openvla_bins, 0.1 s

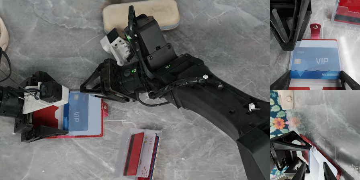R -93 -1 766, -84 22 50, 54 25 80, 32. L -155 45 763, 79 19 59, 3 94 -34, 87. Camera 752, 0 -35 -94

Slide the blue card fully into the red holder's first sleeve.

128 128 128 128 128 128 85 128 128 128 128 128 128 255
